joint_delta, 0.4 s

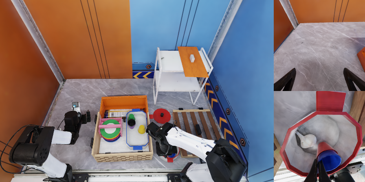R joints 44 76 42 -64 7 44, 129 -213 59, -1 -20 -98, -1 -98 20, 4. L joints -3 92 21 45 -11 0, 383 320 82, 90 16 -41, 13 -99 -9, 97. Camera -140 -52 891, 65 0 -76, -1 -100 -1

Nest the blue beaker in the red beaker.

R502503498497503502513
